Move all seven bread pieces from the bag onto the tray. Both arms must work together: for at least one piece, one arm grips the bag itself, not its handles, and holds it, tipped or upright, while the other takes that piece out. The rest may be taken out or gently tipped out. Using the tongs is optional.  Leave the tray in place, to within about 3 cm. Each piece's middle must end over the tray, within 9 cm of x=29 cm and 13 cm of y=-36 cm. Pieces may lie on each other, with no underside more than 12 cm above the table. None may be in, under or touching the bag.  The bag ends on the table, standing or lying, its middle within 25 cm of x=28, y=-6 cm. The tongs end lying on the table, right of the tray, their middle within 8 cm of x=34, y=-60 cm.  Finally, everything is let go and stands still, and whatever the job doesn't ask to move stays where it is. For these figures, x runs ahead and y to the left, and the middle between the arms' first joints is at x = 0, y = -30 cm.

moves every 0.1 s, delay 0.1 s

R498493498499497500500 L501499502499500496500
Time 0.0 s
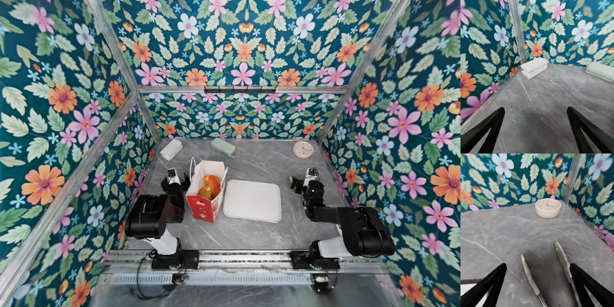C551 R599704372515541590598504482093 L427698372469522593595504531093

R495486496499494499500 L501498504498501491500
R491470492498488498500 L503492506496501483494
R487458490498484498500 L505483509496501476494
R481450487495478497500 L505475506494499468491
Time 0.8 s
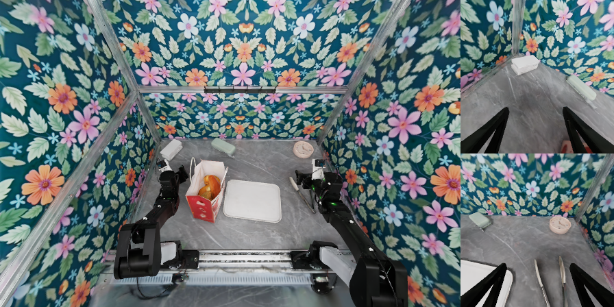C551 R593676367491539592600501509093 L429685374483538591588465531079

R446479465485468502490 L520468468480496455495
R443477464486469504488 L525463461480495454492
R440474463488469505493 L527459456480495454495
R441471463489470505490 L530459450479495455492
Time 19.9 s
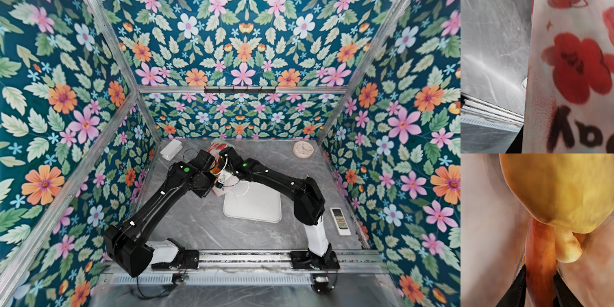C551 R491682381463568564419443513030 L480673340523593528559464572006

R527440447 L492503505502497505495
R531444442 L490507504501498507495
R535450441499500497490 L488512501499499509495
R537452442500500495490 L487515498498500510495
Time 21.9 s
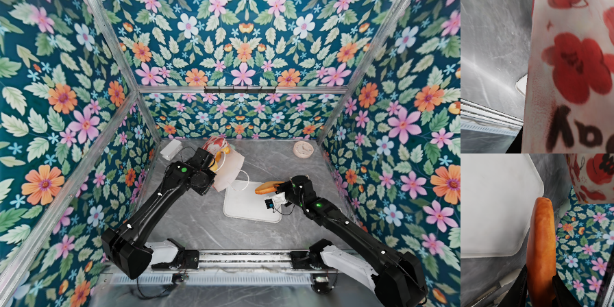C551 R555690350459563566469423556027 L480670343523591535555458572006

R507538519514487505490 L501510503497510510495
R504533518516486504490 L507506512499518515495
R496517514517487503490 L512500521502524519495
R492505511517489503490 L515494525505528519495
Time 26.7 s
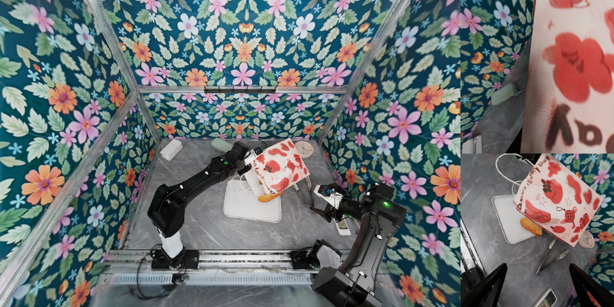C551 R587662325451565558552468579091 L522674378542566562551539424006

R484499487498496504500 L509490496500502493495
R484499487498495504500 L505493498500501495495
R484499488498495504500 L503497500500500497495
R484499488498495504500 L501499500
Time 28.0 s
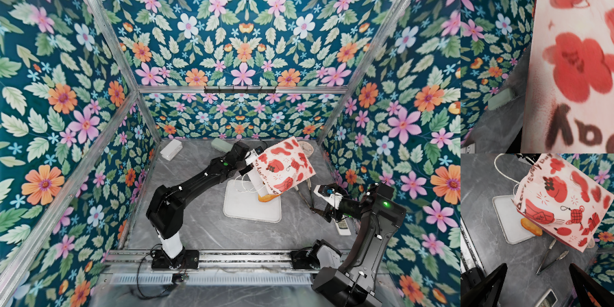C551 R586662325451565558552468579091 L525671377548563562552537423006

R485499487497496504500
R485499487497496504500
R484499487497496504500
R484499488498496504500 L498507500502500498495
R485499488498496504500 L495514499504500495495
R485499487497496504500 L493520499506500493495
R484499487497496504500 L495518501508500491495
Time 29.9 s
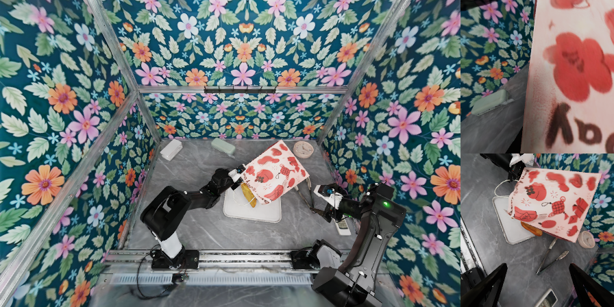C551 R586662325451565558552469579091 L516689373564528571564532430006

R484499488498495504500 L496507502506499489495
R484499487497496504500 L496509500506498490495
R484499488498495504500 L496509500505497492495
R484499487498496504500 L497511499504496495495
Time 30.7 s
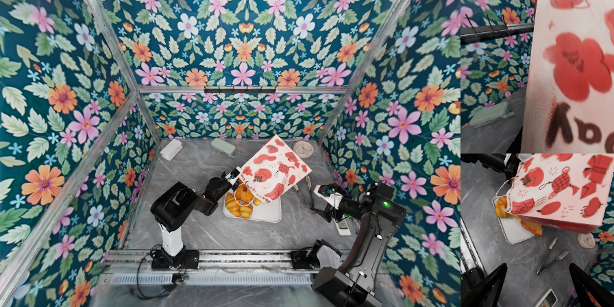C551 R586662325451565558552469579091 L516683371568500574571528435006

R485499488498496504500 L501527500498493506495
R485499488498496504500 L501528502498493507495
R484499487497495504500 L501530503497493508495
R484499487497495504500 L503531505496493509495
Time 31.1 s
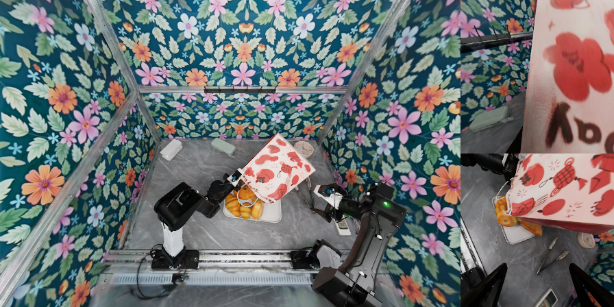C551 R586662325451565558552469579091 L518680369566494575573528438006

R484499487497496504500 L505531506496493510495
R485499488498496504500 L506530507496493511495
R485499488498496504500 L508528508497494511495
R484499488498496504500 L510528509497494511495
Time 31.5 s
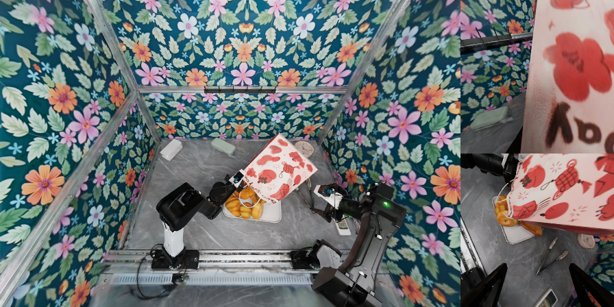C551 R586662325451565558552469579091 L520680368564493576575528440006

R484499487498495504500 L511530509496495512495
R484499487497495504500 L512532509495495512495
R484499487497496504500 L513533509495496513495
R484499488498496504500 L514535509494496513495
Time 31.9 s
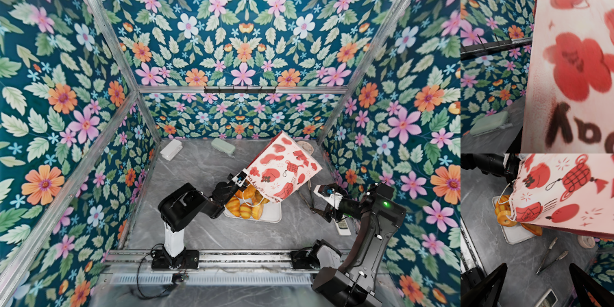C551 R586662325451565558552469579091 L524677368563490577576529441006

R485499488498496504500 L514538509493496514495
R485499487497496504500 L514538509493496514495
R484499487497496504500 L512537510493497514495
R484499487497495504500 L511537511492497514495
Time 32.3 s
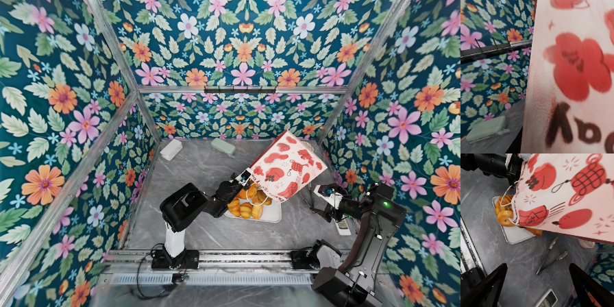C551 R586662325451565558552469579091 L528674368564489576575530441006

R484499488498496504500 L509535513491498513495
R485499488498496504500 L509533513490499513495
R485499488498496504500 L508530514490500512495
R484499487497496504500 L506526515489501510495
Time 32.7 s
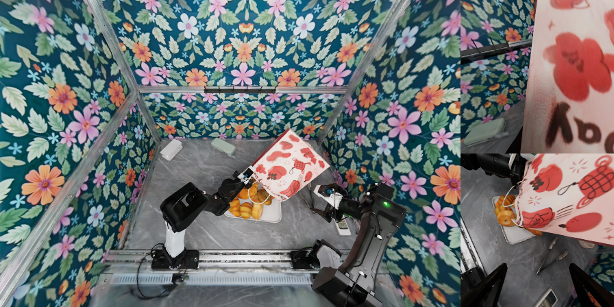C551 R586662325451565558552469579091 L530674370564490576575530441006

R484499487497495504500 L505521515489502509495
R484499487497496504500 L504516516489502507495
R485499487497496504500 L503513517489502507495
R484499487498496504500 L504512517488503506495
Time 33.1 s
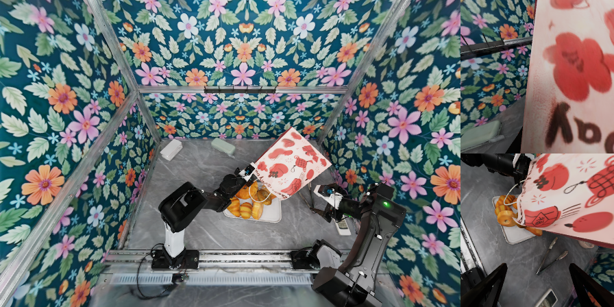C551 R586662325451565558552469579091 L532672372567493574572527436006

R485499487498496504500 L503511517487503507495
R484499488498495504500 L502510517487503507495
R484499488498495504500 L500506515487502508495
R484499488498495504500 L499504513487501509495
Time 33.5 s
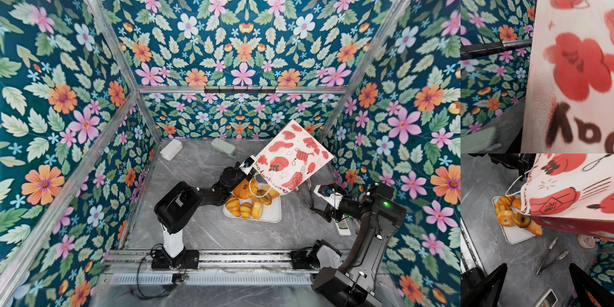C551 R586662325451565558552469579091 L533666375571495571570522432006

R484499488498496504500 L496500511486500511495
R484499487498496504500 L494496510486499512495
R484499487497496504500 L492495510486498513495
R484499487497496504500 L491496509485498514495
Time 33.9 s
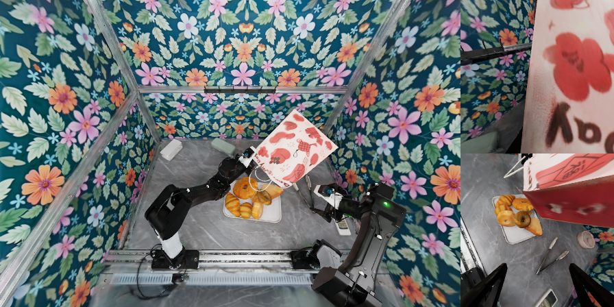C551 R586662325451565558552469579091 L533654377572498569568519429006

R484499487497496504500 L493512509486498514495
R484499487497496504500 L495527508487498513495
R484499487497496504500 L497539508488498513495
R485499487497496504500 L498540508489498512495
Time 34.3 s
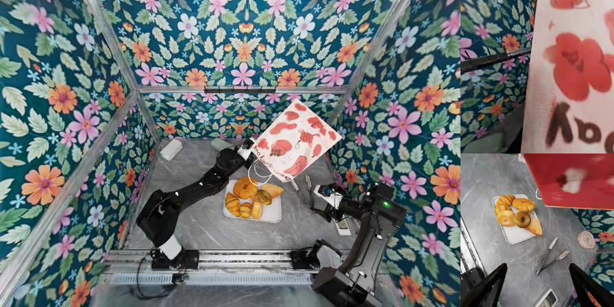C551 R586662325451565558552469579091 L531646377573502569567517428006

R485499487497496504500 L498535509491497511495
R485499487497496504500 L498531509493497510495
R484499488498496504500 L498530509493497509495
R484499488498495504500 L498529509494497509495
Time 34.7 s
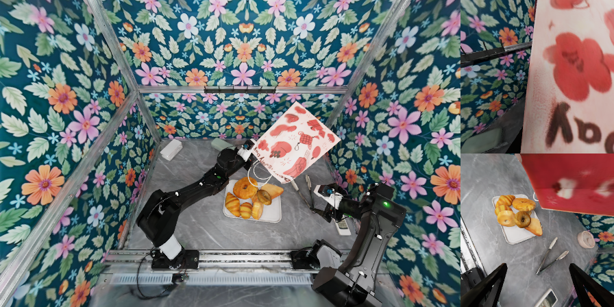C551 R586662325451565558552469579091 L531648377573506568567517427006

R484499488498496504500 L498529509494497509495
R484499487497496504500 L498528509494497509495
R484499487497496504500 L498529509494497509495
R485499487497496504500 L498529509494497509495
R485499487497496504500 L498529509494497509495
R484499487497496504500 L498529509494497509495
R484499487498496504500 L498529509494497509495
R485499488498496504500 L498527508494498508495
R485499488497496504500 L499524508495498507495
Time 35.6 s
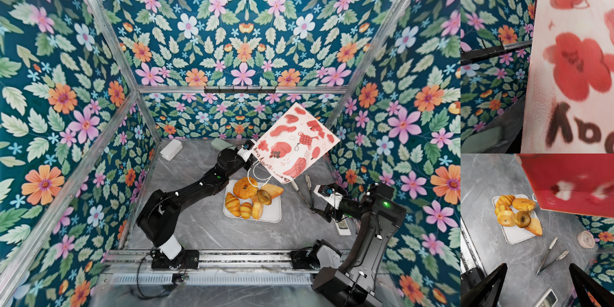C551 R586662325451565558552469579091 L531651377572509568567517427006

R484499487497495504500 L499518506496498506495
R484499487497496504500 L499511504498499504495
R485499487498496504500 L500508504498499503495
R485499488498496504500 L500507504499499503495
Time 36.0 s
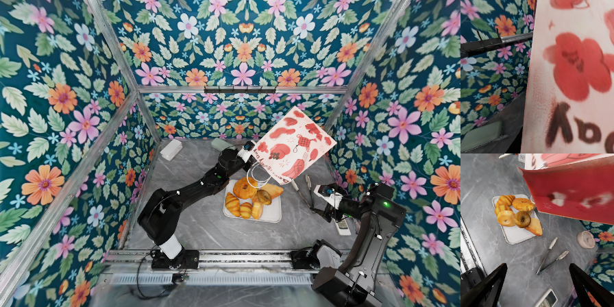C551 R586662325451565558552469579091 L531654378572512568567517427006

R484499488498496504500 L500507504499499503495
R484499488498495504500 L500507504499499503495
R484499487497495504500 L500507504499499503495
R484499487497496504500 L500507504499499503495
R484499487498496504500 L474511496495494503495
R485499488498496504500 L448515488490490504495
R485499487497496504500 L426518479487486504495
R484499487497495504500 L417513473486484503495
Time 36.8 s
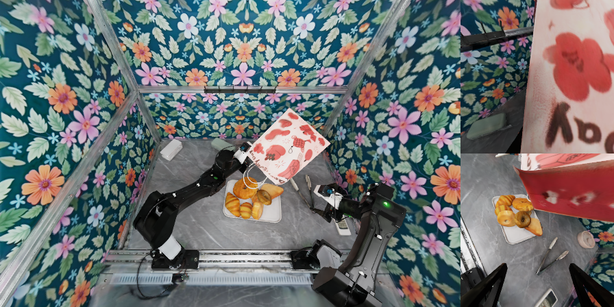C551 R586662325451565558552469579091 L522657377568518571570516430006

R484499487498495504500 L419513472485485502495
R484499488498495504500 L421523472483485503495
R484499488498495504500 L421533472480486503495
R484499488498496504500 L423538470478487504495
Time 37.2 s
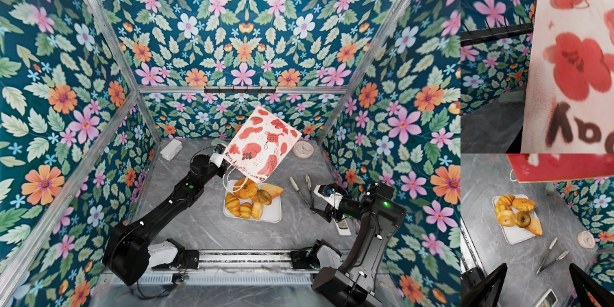C551 R586662325451565558552468579091 L495653370553523581582511443006

R484499488498496504500 L425539468478488503495
R484499487497496504500 L428538465478489503495
R484499487497496504500 L430540464477490502495
R484499487497496504500 L432541463476491502495
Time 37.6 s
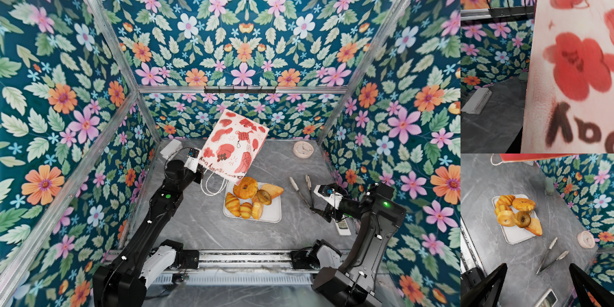C551 R586662325451565558552468579091 L467656363536535586591505459006

R485499487497496504500 L438548464476492501495
R485499487497496504500 L446551465477494500495
R485499487497496504500 L457557468480496499495
R484499488498496504500 L465563471481497499495
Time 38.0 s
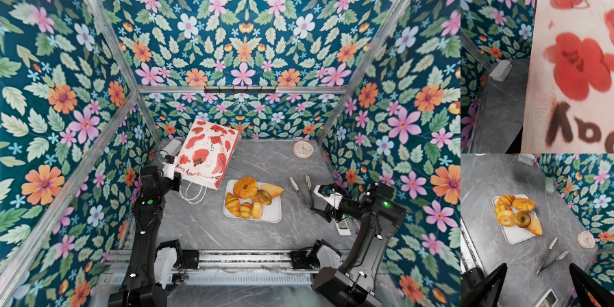C551 R586662325451565558552468579091 L441665355519550584597501477006

R484499488498496504500 L471571473481498498495
R486499488498496504500 L472573476482497498495
R486499489498496504500 L472571479484497497495
R487499489498496504500 L474567481486497498495
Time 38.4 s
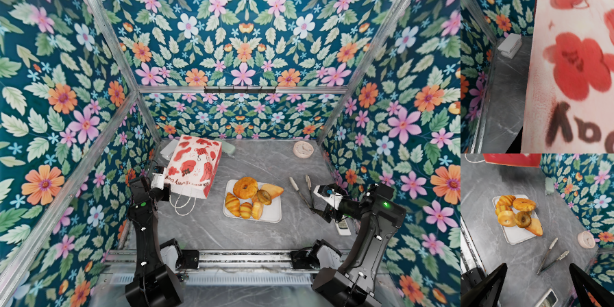C551 R586662324451565558552469579091 L427684348510564576599498488006

R487499490498496504500 L484552488492499499495
R487499490498497504500 L494539494497502500495
R487499491498497504500 L502530498499504500495
R488499491498497504500 L504527499500503499495
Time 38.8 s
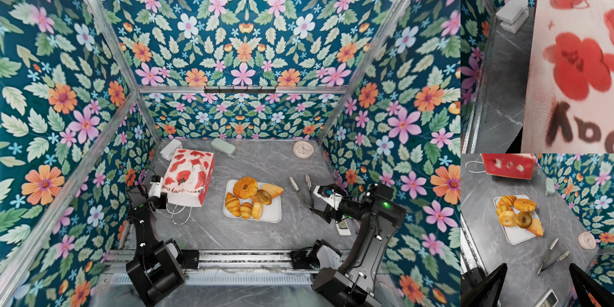C551 R586662324450565558552469580091 L420700344507572569600496493006

R488499491498497504500 L506520498500503499535
R488499491498497504500 L507514497500502498535
R488499491498497504500 L506509497499502498525
R488499491498497504500 L507510496498502497500
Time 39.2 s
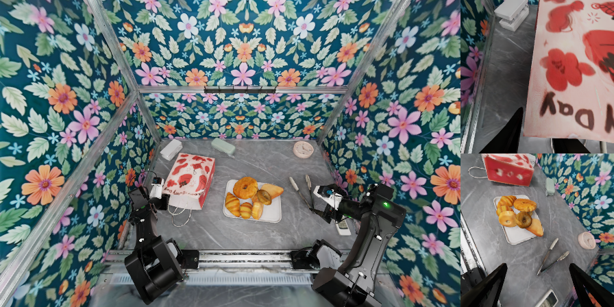C551 R586662324450565558552469580091 L419703345506570571600498493039

R488499491498497504500 L509512494497502497500
R489500491498497503500 L509512494497502497500
R492500493498498502500 L509512494497502497500
R495500495 L509512493497502496500
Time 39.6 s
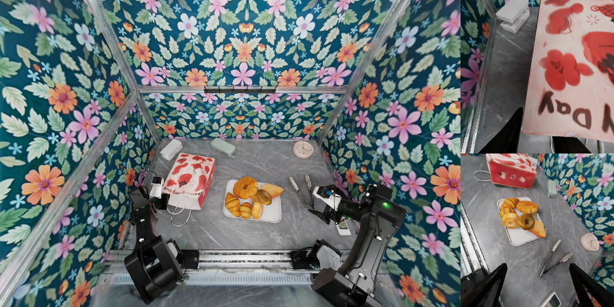C551 R584661323448564556551471581091 L419702346506570571600499493039

R497500497 L509512493497502496500
R498500498 L509513493497502496500
R498500498 L509512493497502496500
R498500498 L508508483497502496500
R498500498 L507503472496502496500
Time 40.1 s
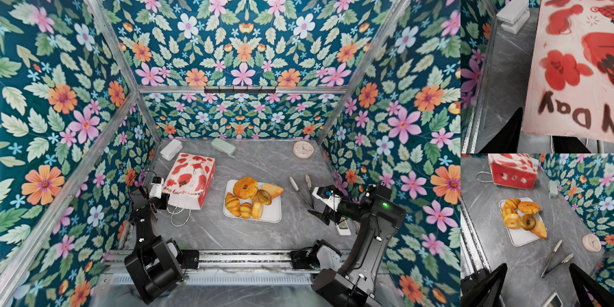C551 R583662322447564555551472581091 L418702346506570571600499493039

R498500498 L507497465496503496500
R499500499 L510495463495504495500
L511485469495506493500
L511474477495506493500
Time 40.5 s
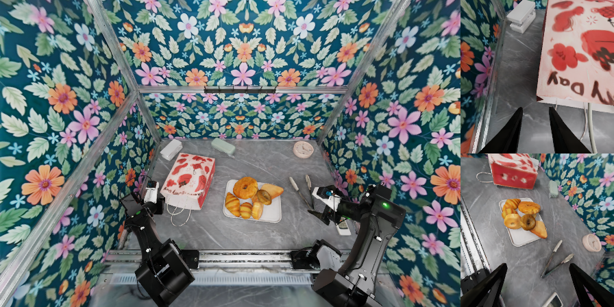C551 R583662322447564555551472581091 L415698338502570572600502496039

L511465483496506493500
L512464485496506492500
L515480486496505491500
L518497488495505490500
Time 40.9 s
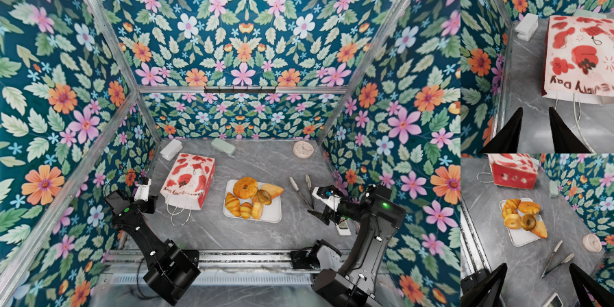C551 R583662322447564555551472581091 L411683335501569572600505495040

L521511490495505489500
L518512492495504490500
L515509494497503492500
L513508495497503492500
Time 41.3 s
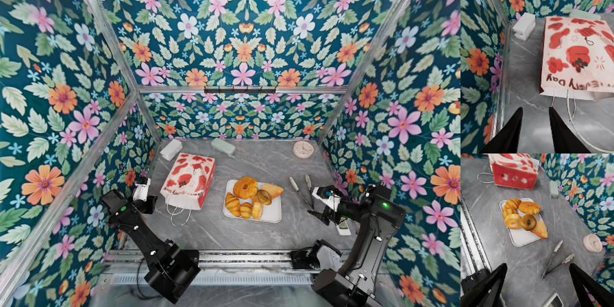C551 R583662322447564555551472582091 L413683334504571571600502493040

L513507495498502493500
L513507495498502493500
L513506495498502493500
L513506495498502493500
L513506496498502493500
L512506496498502493500
L512506496498502493500
L512506496498502493500
L512506496498502493500
L512506496498502493500
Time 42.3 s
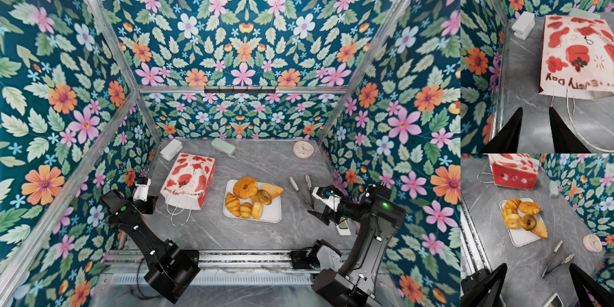C551 R583661322447564555551472582091 L413683333505571570600501492040

L511506496498502494500
L508505497499502495500
L506504498499501497500
L504503498
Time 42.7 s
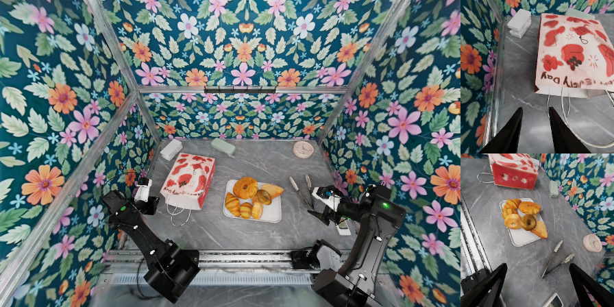C551 R583661322447564555551472582091 L415684333508571569600497491040

L503503499
L503503499
L503503499
L502503499
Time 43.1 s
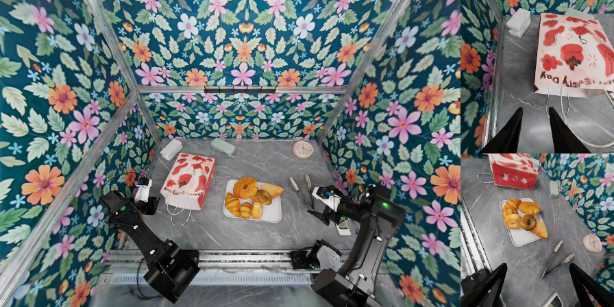C551 R583661322447564555551472582091 L415684333509572569600496491040

L502502499
L503503499
L503503499
L502503499
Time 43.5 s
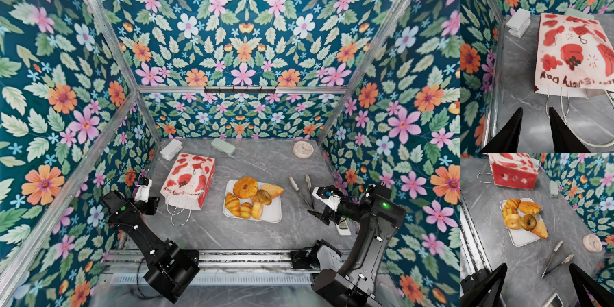C551 R583661322447564555551472582091 L415684333509572569600496491040

L502502499
L502502499
L503502499
L502502499
